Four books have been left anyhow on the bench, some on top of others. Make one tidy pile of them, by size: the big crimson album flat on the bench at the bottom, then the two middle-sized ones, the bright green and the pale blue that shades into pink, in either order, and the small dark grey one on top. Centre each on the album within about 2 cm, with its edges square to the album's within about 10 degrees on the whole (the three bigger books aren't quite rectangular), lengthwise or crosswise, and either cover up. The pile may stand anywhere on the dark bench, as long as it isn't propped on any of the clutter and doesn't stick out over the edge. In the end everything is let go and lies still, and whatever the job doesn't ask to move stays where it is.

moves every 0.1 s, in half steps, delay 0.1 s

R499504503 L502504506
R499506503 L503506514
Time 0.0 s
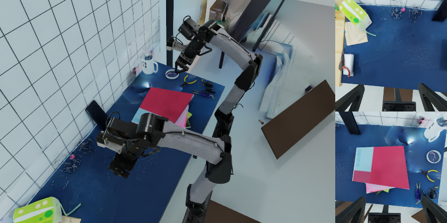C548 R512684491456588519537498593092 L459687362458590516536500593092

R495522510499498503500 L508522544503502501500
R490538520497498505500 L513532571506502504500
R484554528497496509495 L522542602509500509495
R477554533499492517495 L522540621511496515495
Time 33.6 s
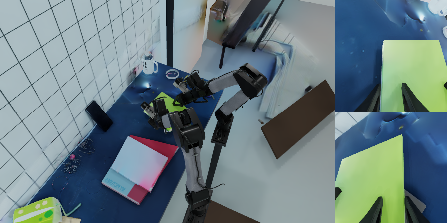C548 R509748494434571526564534569037 L482749468475568569567461563036

R449436403485472518500 L557392494525528494500
R437442380485470518500 L545412464522526495500
R418450355484468520500 L532422439526526496500
R406450346483470525500 L524426433531526498500
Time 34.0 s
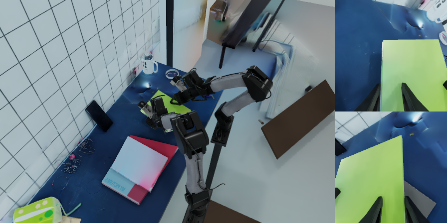C548 R503741484432570523559533573037 L478742457471569567564461567036

R403446341482474527500 L519430430532526500500
R399442342480480530500 L515430432534524501500
R395434343482482534500 L515436432532524500500
R389426343479486539500 L516442427529526499500
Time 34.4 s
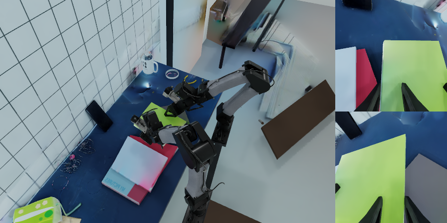C548 R495743463433573515552532579037 L471743434467570563557461572036

R387422344477488539500 L516448427527526499500
R387420339477488539500 L520456426525528498500
R389420337475488540500 L523464425524528496500
R392422334475488538500 L526470426523530494500
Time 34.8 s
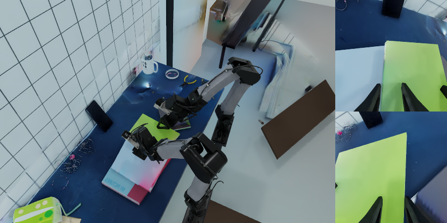C548 R487743445432573511548532582037 L463742416461569562552461576036

R396426332474488536500 L531476429523530492500
R399430331473488534500 L534482432522530491500
R409432347473488534500 L543492452523532488500
R420434360473490534500 L551502470523534486500
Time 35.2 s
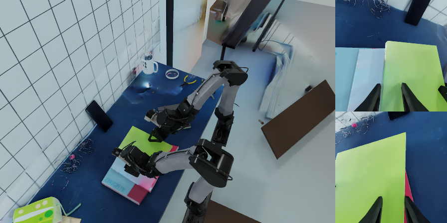C548 R477743426431572506543533584037 L456741395456568559545460580036

R434434389473492532500 L563504504523538486500
R442434410473494532500 L568506526522538484500
R452430425473494532500 L573506543522538484500
R455428429473492532500 L575506547523536482500
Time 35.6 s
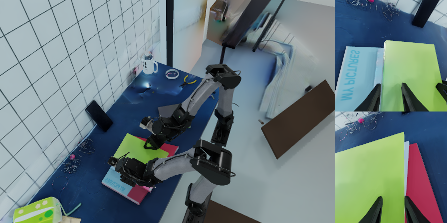C548 R473745419431572506542533585037 L453741387455567560546460579036

R454424427473492532500 L573504547523534482500
R454424427473490532500 L573504547523532480500
R454426427473490532500 L573504547521532480500
R456426426471490533500 L572504546521532480500
